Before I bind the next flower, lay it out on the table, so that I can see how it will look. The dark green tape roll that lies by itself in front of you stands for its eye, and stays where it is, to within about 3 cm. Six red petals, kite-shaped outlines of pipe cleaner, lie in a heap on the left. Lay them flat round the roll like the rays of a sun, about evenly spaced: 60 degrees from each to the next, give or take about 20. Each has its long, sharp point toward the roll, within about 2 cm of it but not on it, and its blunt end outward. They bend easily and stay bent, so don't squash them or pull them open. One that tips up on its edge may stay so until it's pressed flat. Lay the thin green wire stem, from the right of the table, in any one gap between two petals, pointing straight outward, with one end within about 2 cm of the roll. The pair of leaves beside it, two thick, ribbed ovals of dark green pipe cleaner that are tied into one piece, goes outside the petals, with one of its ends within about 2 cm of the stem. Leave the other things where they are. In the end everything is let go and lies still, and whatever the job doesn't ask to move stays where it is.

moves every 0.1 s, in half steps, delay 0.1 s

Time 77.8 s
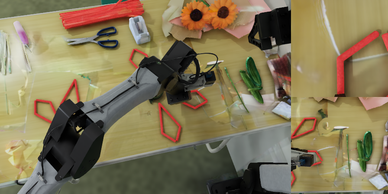C563 R571600340490589545597499524092 L538674342546585524517518403002

L500494503
L499494502
L500494500
L499494502
L500494500
L500494500
L500494500
L500494500
L500494500
L500494500
L500494500501500498526
L500494500501500498526
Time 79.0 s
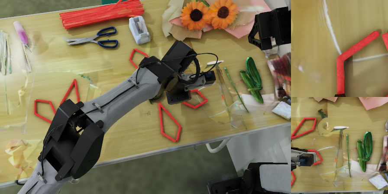C563 R571600340490589545597499524092 L538674342546585525517519403008

L500494500500500500513
hold
L500496497
hold
L503478500503500497500
L503458503504500495500
L505428504509500492500
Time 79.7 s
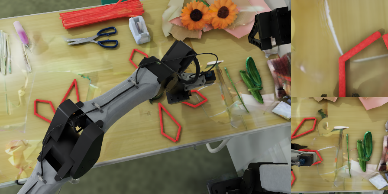C563 R571600340490589545597499524092 L538673343546585525517519403027

L509398508514500486500
L510364510521500481500
L508346512523500478500
L497366510518496481496
L486398507511490486500
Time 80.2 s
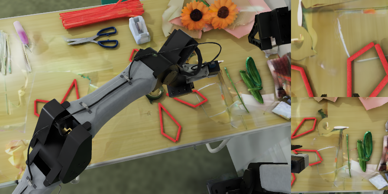C563 R571600340490589545597499524092 L538657343551580531519525405026

L463436504496476492500
L445456501488462496500
L428462503481452498500
L421458502481448498500
L419454504483446496500
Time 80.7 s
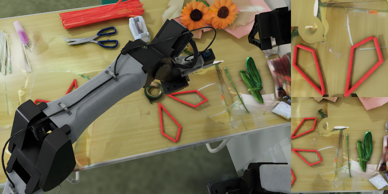C563 R571600340490589545597499524092 L530649340546582533534518408024

L419456501485446496500
L419460501484446497500
L420466499484446497500
L421470502484446497500
L419472501484446497500
